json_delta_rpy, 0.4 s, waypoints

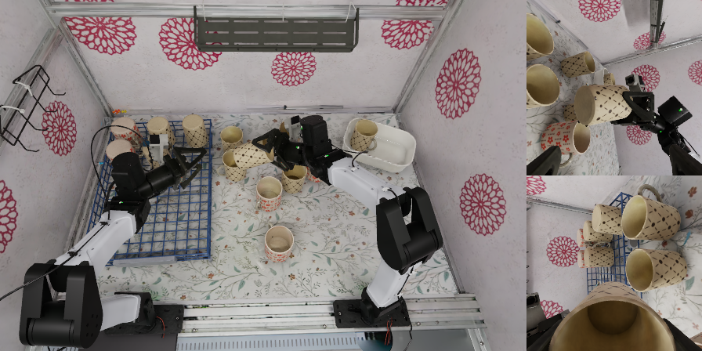R 425 -21 198, 44 79 -43, -1 -47 -88, 78. L 359 153 242, 59 -79 -15, -14 -29 95, 91. Camera -104 0 913, 52 -2 -85, -3 -100 1

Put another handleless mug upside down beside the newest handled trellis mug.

{"right": {"position": {"x": -16.3, "y": 12.3, "z": 42.3}, "rotation": {"roll": 14.9, "pitch": -3.8, "yaw": -1.4}, "grip": 0.40}, "left": {"position": {"x": -13.5, "y": -24.1, "z": 6.0}, "rotation": {"roll": -9.8, "pitch": 2.1, "yaw": -1.9}, "grip": 1.00}}
